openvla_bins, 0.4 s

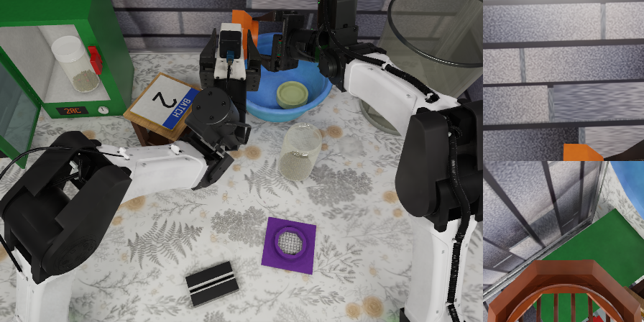R 32 -259 717, -79 -31 53, -7 90 43, 66. L -17 -221 609, 2 -98 22, 100 3 3, 56. Camera 709, 2 -49 -87

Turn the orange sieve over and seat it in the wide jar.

128 128 128 128 128 128 108 128 128 128 128 128 129 149
